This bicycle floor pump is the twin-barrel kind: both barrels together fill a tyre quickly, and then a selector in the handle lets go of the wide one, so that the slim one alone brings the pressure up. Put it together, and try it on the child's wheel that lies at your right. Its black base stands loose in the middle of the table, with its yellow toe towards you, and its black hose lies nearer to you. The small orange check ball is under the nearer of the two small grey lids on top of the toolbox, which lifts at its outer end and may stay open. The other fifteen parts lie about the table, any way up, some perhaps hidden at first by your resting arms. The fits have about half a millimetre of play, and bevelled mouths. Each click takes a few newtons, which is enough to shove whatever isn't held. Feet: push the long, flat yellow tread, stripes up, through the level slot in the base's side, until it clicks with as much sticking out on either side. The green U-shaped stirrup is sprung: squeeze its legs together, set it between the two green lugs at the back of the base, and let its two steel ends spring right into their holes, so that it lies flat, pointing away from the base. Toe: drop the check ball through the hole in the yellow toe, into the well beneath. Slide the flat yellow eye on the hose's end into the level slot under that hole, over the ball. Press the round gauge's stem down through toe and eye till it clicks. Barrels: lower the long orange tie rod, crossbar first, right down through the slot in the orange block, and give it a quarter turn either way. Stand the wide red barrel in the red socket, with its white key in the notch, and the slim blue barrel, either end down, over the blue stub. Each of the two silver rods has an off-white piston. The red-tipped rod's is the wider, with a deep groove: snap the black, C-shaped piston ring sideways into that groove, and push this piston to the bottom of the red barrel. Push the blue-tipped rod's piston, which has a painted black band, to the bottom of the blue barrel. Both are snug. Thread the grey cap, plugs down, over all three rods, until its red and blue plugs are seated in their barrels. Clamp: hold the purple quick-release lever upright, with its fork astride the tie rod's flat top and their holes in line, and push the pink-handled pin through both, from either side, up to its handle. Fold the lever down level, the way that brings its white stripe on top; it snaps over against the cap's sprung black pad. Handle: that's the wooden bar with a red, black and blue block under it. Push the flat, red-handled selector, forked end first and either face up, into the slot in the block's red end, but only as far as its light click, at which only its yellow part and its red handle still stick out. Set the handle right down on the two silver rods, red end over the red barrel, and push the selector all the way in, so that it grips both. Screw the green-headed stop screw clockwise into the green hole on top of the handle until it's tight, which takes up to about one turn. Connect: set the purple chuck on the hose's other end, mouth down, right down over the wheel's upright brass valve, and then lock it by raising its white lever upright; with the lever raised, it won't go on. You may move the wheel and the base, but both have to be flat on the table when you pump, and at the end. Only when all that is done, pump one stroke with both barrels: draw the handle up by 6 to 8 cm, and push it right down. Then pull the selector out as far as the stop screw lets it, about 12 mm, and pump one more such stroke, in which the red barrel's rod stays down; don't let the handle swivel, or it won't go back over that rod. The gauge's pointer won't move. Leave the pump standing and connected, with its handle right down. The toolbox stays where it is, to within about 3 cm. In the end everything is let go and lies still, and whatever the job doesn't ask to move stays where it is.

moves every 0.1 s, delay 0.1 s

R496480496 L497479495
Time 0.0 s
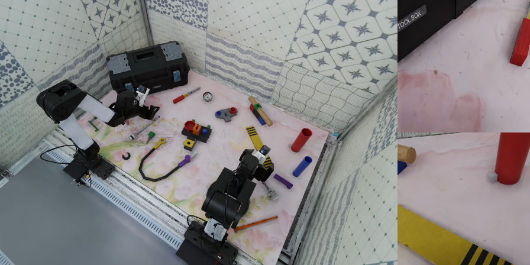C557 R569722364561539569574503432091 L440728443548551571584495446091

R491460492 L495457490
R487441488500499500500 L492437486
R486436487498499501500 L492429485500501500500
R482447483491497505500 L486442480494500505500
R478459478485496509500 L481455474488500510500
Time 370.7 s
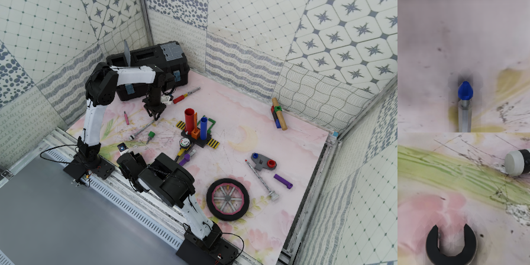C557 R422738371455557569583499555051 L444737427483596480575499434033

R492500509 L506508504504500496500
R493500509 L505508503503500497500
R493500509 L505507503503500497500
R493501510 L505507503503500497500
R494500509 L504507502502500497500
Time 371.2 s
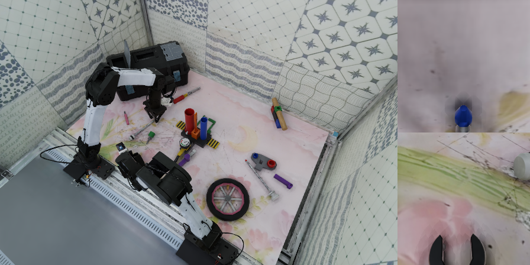C557 R420739373455557568583499555051 L444740427484597481575499433033

R495499507 L504504503502500498500
R496498505 L504502504502500498500
R497498505 L504501503
R497498505 L504501503
R497498505 L504501503
R497498505 L504501503
R497498505 L504501503
R497498505 L504501503
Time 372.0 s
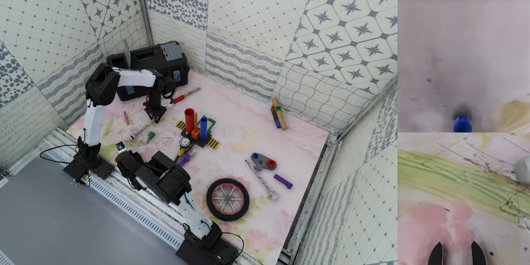C557 R419740374455557568583499556051 L444741427484597481575499433033

R497498504 L504501503
R498499502 L504501503
L504501503
L503501503
L503500502
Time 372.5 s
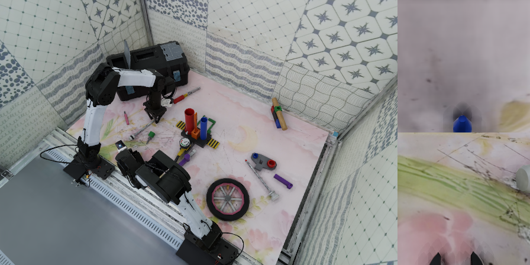C557 R418739375454557568582499557051 L444741427484597481574499433033

L503500502
L503501502
L503501502
L503501502
L503500502
L503501502
L503501502
L502501502
L503500502
L503500502
L503501502
L503500502
R500500500500500500460 L503501502501500498468
R500500500500500500460 L503501502501500498468
R500500500500500500466 L501501501501500499487
R500500500500500500466 L500501500500500499494
R500500500500500500466 L501501500500500499493
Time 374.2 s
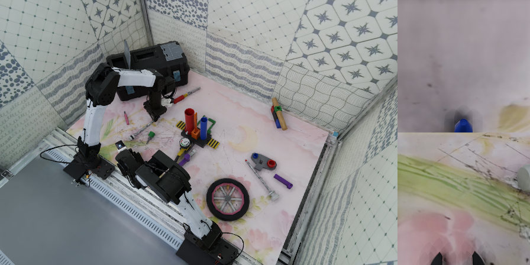C557 R418739375454557568582499557035 L444741427485597482574500433007

L501501500500500499494
R501486496 L500482500
R503472492 L499463500500500500493
R508457486 L500452500
R513443482 L499443498501501499494
R524446477498505503490 L497447492502504494494
R536461474494509504490 L496454487503507489493
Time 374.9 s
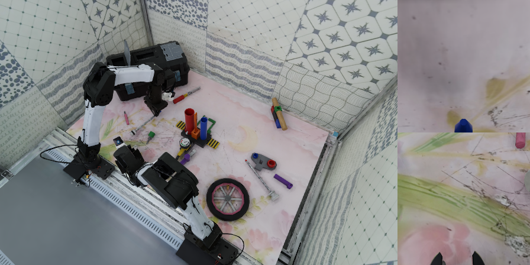C557 R420723373452554569582501557035 L447729430489599487574499432007

R547485475489515505490 L497460485504509484493
R552499479486519506490 L501464487506510481494
R553504483485522508490 L507467490507511478493
R553502485485523509490 L510468492507511476493
R553499487486525511490 L511469493508511476493
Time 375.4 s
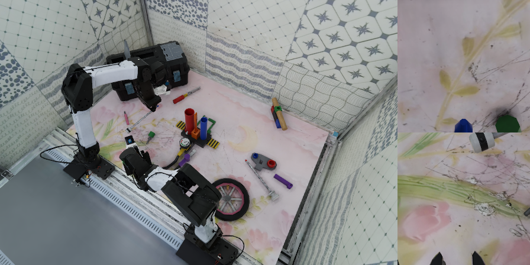C557 R435719365459559570590515540035 L446716425509600496564491424007

R552497486487525511490 L513468493508511475493
R553499485487524511490 L513467495508511475493
R553501484486524511490 L513467495509511474493
R554502484486524511490 L513467495509512474493
R552503482485524511490 L514466494509512474493
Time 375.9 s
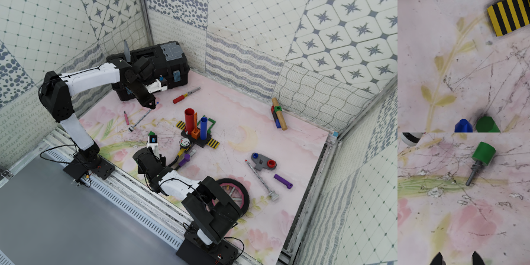C557 R452715363469563571594534511035 L449707421536593504550484415007

R552504481485523510490 L516465495510512473493
R551506479484523510490 L516464495510512473493
R550507478484522510490 L515464494510513473493
R550509476483521510490 L516463495510513472493
R549510475483521511490 L516463494511513472493
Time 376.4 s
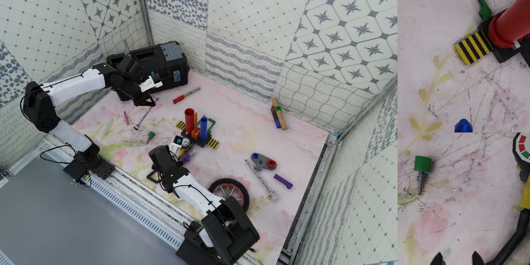C557 R470713360479569569586547479035 L452698419561579507535482408007

R548510474483521511490 L516463493511513472493
R546510473483520511490 L516462493512514471493
R545511473483520511490 L516462494513514471493
R544510473483519511490 L515463493513514471493
R542509473483519511490 L515463493513514470493
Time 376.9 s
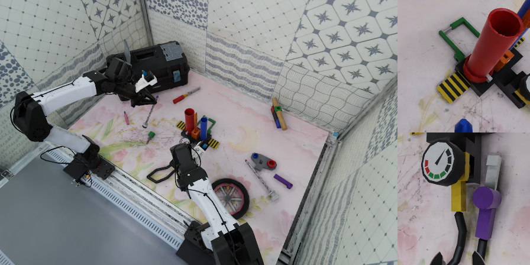C557 R489712355487576563567554449035 L455691416581559505518484403007

R540507473483518512490 L514465492514514470493
R538503474484518512490 L513467492514514470493
R537498476486518513490 L512468492515514470493
R535496477487517513490 L511468492515513469493
R533496477487517514490 L508468495512510475493
